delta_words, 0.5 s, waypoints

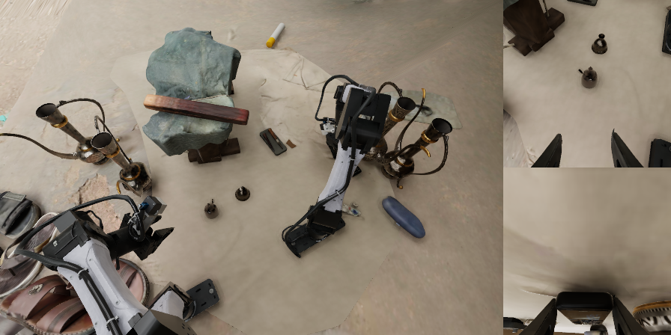R 343 807 500, 16 92 -36, 89 2 46, 50. L -233 644 177, 49 70 52, 74 -2 -67, 45. Camera 823, 0 88 48, 100 0 0

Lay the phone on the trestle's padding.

R left 17 up 13 away 7 tipaway 1 cw 12 close 7 L right 0 tipaway 0 open 1
